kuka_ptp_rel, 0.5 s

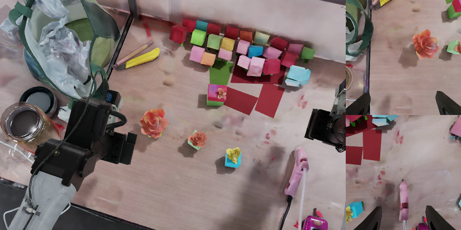R joints -3 113 107 -66 0 -1, 450 -251 183, 32 -1 -95, -3 -100 0, 61. L joints -2 69 61 -54 -1 -2, 288 224 190, 47 -1 -89, 1 -100 1, 92. Camera 101 20 953, 34 10 -93, 29 -96 0

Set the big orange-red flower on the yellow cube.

END
